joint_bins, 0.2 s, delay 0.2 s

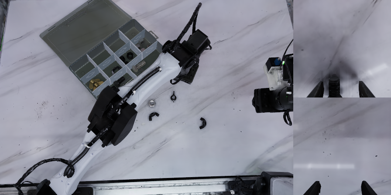R joints -4 73 55 -58 -1 -5, 252 -319 127, 25 0 -97, 2 -100 0, 59. L joints -46 152 137 -61 -4 -19, 404 -93 20, 24 -13 -96, -45 -90 1, 52. Camera 12 40 901, 33 -1 -94, -4 -100 0

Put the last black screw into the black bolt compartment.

128 128 128 128 128 128 161 128 128 129 128 128 128 143
